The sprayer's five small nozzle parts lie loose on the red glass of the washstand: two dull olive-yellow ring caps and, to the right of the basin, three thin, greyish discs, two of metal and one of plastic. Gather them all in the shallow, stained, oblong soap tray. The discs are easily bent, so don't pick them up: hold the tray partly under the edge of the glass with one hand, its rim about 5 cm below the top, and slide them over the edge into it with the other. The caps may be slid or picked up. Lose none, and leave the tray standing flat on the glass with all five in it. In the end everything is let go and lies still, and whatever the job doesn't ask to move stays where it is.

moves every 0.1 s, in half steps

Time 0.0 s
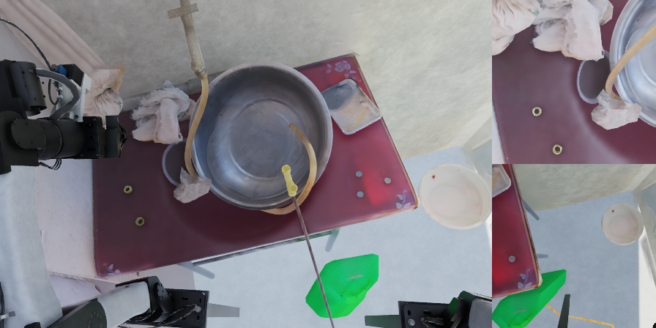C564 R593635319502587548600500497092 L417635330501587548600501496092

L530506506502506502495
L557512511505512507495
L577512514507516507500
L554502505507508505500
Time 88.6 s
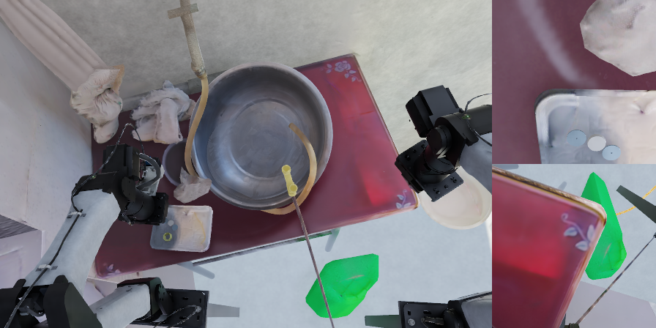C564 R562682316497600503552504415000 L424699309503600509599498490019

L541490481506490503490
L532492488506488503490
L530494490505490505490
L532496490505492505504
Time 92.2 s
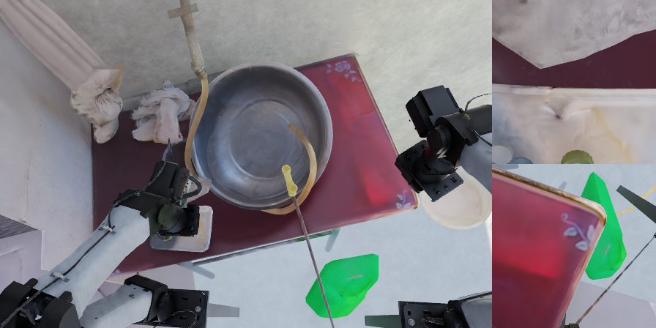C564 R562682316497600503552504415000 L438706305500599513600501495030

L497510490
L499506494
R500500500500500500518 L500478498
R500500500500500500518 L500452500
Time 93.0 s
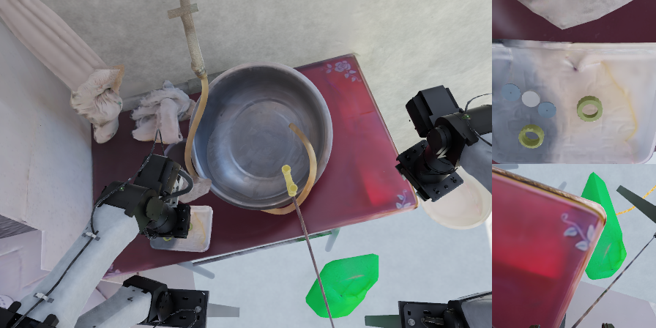C564 R562682316497600503552504415036 L435694302498600508600502494042

R500500500500500500519 L496434516511500495513
R500500500500500500519 L497438512508500497513
R500500500500500500509 L497438512508500497507
L498444514511500495500
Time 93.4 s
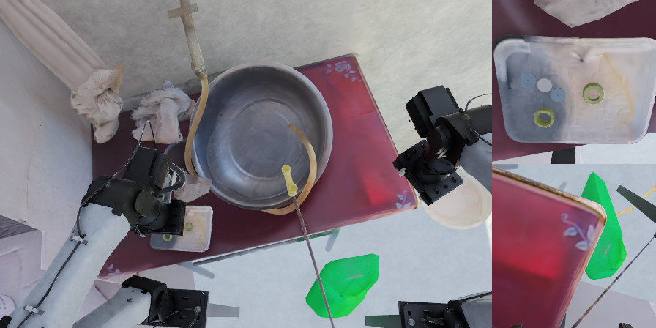C564 R562682316497600503552504415054 L434687302498600508600503494055

L498452512509500495500
L499456510508500497500
L501458510508500497500
L501460510509500495500
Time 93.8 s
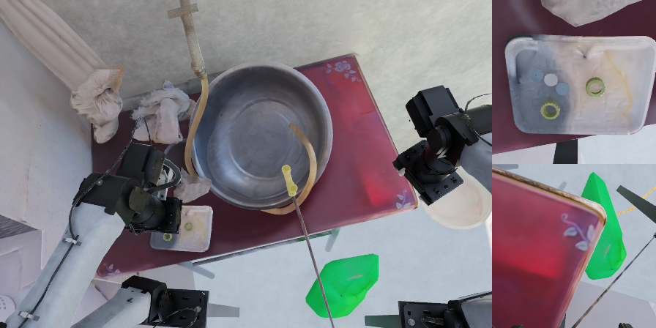C564 R562682316497600503552504415054 L433683302498600508600503494055

L501460510509500495500
L501460508508500497500
L503466508508500497500
L503472508509498495500
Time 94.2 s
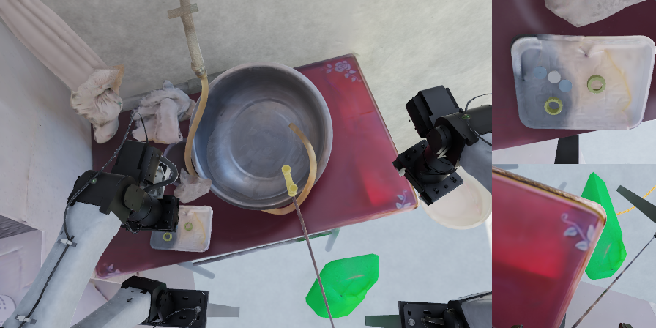C564 R562682316497600503552504415054 L433681302498600508600503493055

L503476508506498497500
L503476508506498497500
L503478508506498497500
L503478508506498497500
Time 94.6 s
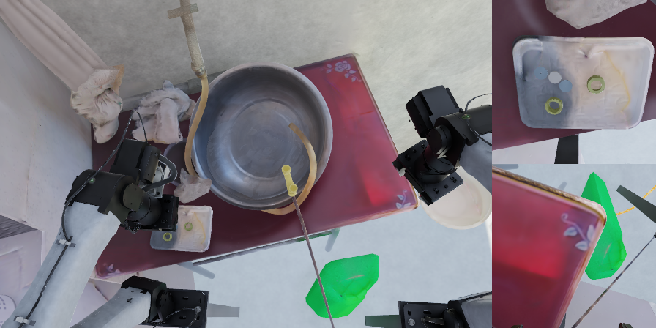C564 R562682316497600503552504415054 L433680302498600509600502494055

L503484506506500497500
L502490502
L502494500
hold
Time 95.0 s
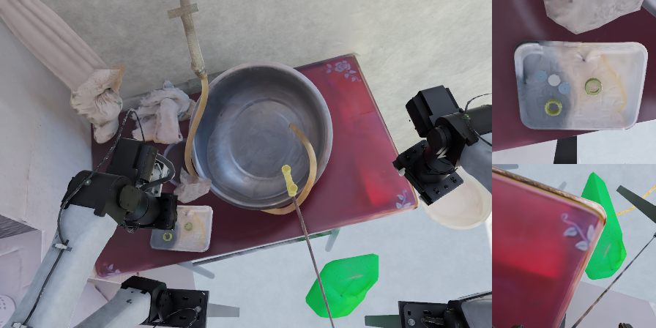C564 R562682316497600503552504415054 L433678303499599512600501494055

hold
hold
hold
hold
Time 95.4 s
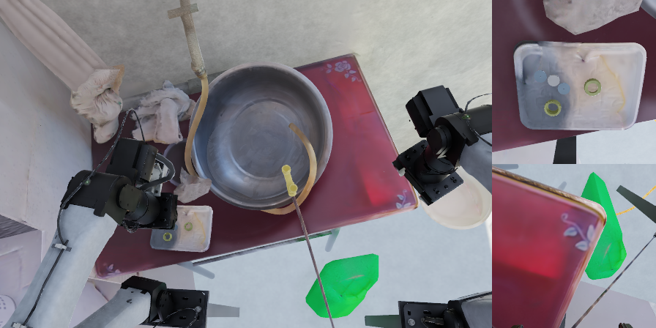C564 R562682316497600503552504415054 L433678303500599512600501494055

hold
hold
hold
hold
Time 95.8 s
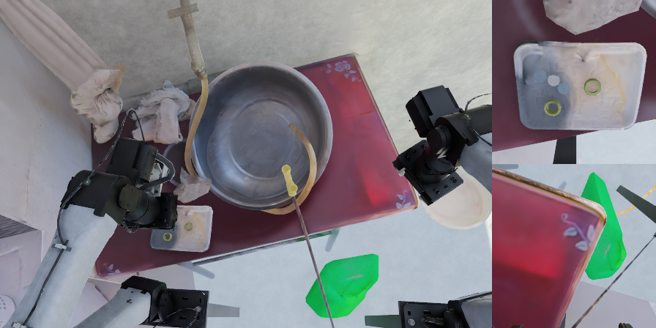C564 R562682316497600503552504415054 L433678303500599512600501494055

hold
hold
hold
hold
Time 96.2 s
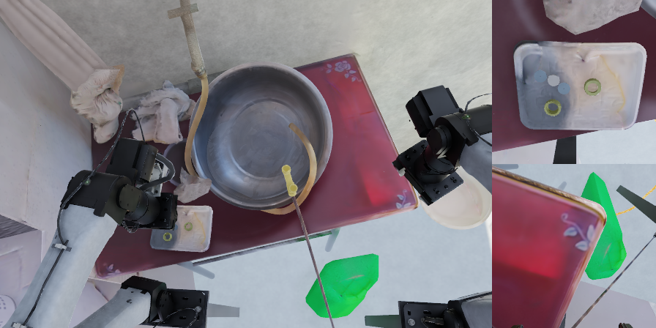C564 R562682316497600503552504415054 L433678303500599512600501494055

done
